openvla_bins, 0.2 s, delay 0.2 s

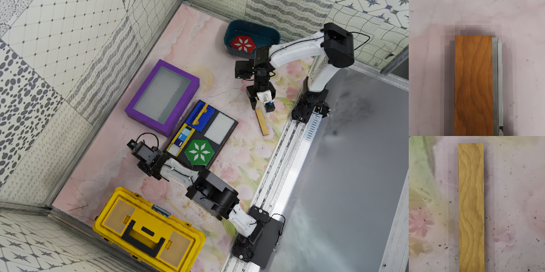R 230 -127 1221, 9 67 74, -97 23 -8, 47. L -229 95 1199, -39 -3 92, 62 -75 24, 47. Camera 1189, 0 -31 -95

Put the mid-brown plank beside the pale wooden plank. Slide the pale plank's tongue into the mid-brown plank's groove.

126 131 136 127 133 127 140 128 128 128 128 128 128 138
